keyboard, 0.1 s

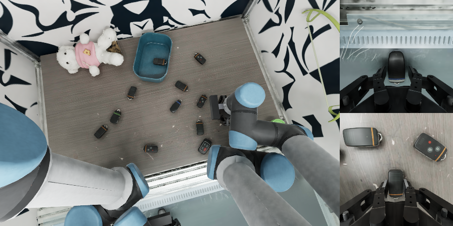R 234 722 145, 0 100 0, -6 0 100, 30. L -23 715 -305, 0 100 0, 97 0 25, 48. Camera 744, 0 98 20, 100 0 0

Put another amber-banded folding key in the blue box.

R> f1 s1 x30 L> x1
